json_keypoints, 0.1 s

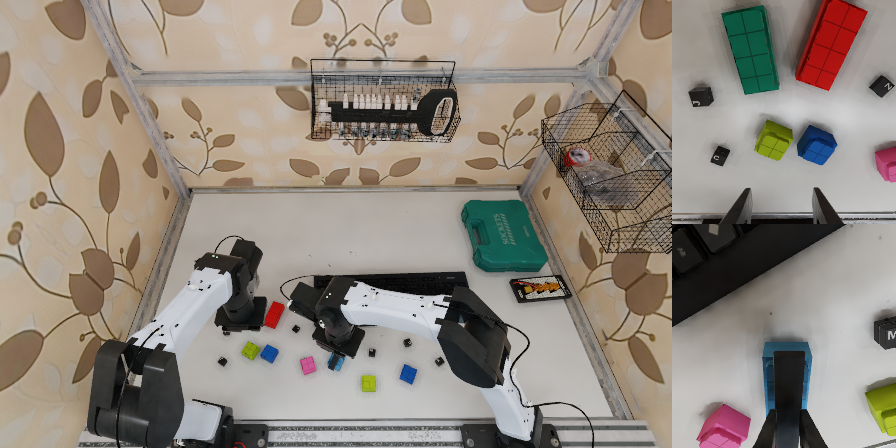R 186 55 50, -2 -1 -100, -45 -89 2, 13. L 218 262 103, -2 0 -100, -1 -100 0, 36. Camera -123 52 905, 63 1 -78, 0 -100 -1
{"right": {"points": [188.5, 55.6, 170.1, 193.9, 69.6, 49.8, 179.0, 39.7, 50.3]}, "left": {"points": [220.3, 261.8, 223.4, 218.1, 234.1, 103.3, 218.4, 290.5, 103.5]}}

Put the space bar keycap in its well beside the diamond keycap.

{"right": {"points": [188.5, 55.1, 175.1, 191.5, 64.0, 55.0, 182.5, 46.1, 55.2]}, "left": {"points": [220.2, 261.8, 223.6, 218.0, 234.4, 103.5, 218.4, 290.3, 103.7]}}
